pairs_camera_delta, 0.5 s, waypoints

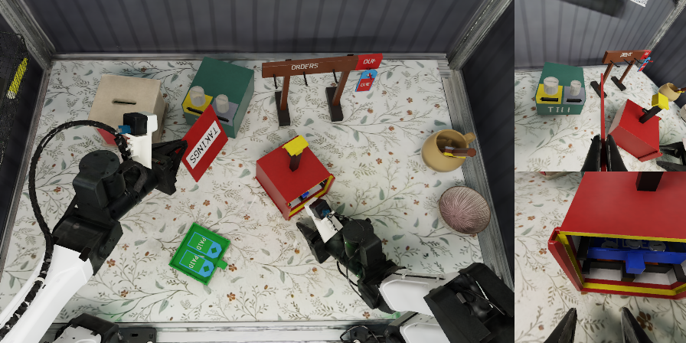R 118 114 919, -55 -41 73, 77 -58 26, 38. L -147 -48 753, 55 -60 58, 82 30 -48, 4. Camera 928, 1 -40 -92

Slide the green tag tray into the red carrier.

R: position x=-121 y=+91 z=-71 rotation rx=-4.8 ry=-3.4 rz=-22.8 grip=+1 | L: position x=+0 y=+0 z=+0 grip=-4
